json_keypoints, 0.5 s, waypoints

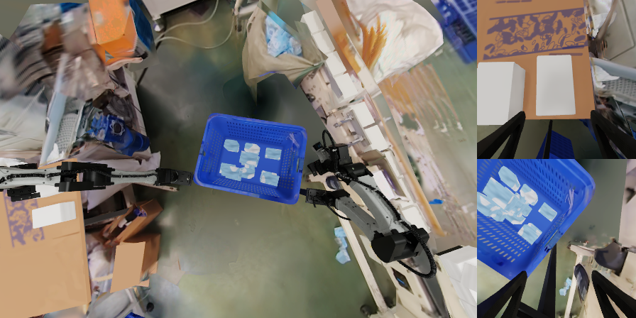R 181 -346 918, 22 16 -96, 59 -81 0, 93. L -93 899 1147, -20 55 -81, 93 36 2, 93. Camera 55 0 1753, 11 8 -99, 13 -99 -7
{"right": {"points": [154.7, -364.9, 1033.7, 147.8, -300.2, 918.1, 214.4, -391.4, 918.3]}, "left": {"points": [-70.0, 832.7, 1244.3, -40.7, 919.2, 1148.1, -146.2, 878.2, 1145.8]}}

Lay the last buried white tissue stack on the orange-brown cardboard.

{"right": {"points": [154.5, -364.9, 1033.6, 147.3, -299.9, 918.0, 214.5, -391.9, 918.2]}, "left": {"points": [-60.2, 812.4, 1253.6, -32.3, 895.7, 1153.9, -137.8, 852.6, 1153.6]}}
